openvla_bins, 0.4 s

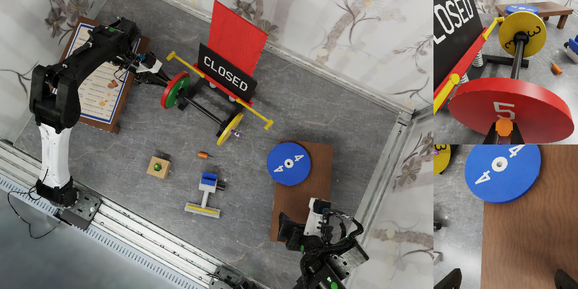R 218 201 847, -9 -44 90, 97 16 18, 88. L -153 -190 971, 84 47 25, -44 88 -17, 13. Camera 1022, -1 -18 -98

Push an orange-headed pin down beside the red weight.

131 127 129 124 138 130 238 128 127 128 128 129 127 70
